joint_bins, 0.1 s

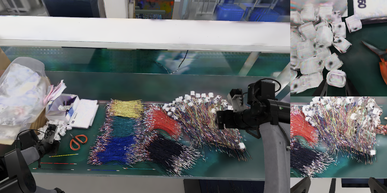R joints -13 76 98 -84 -5 -11, 276 -355 303, 46 -1 -89, -1 -100 1, 92. L joints 37 86 32 1 17 36, 294 473 26, 63 11 -77, -4 -99 -17, 30. Camera -70 -17 820, 68 0 -74, 2 -100 2

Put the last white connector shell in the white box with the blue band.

128 128 128 128 128 128 255 131 117 128 116 130 131 75
